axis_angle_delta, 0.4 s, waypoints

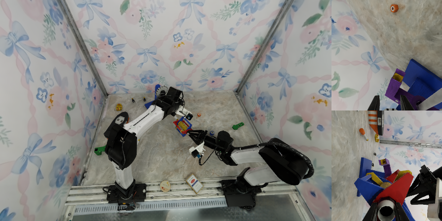R 261 -51 155, 56 82 -11, 1 12 99, 21. L 418 3 222, 62 -42 -66, -43 52 -73, 24. Camera -123 113 859, 62 -3 -78, -5 -100 1

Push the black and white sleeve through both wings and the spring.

right position: 0.4 0.2 0.0; rotation: 0.91 0.00 -0.42 2.0; gripper: 0.0
left position: 0.0 0.0 0.0; rotation: 0.01 -0.37 -0.93 0.2; gripper: 2.4
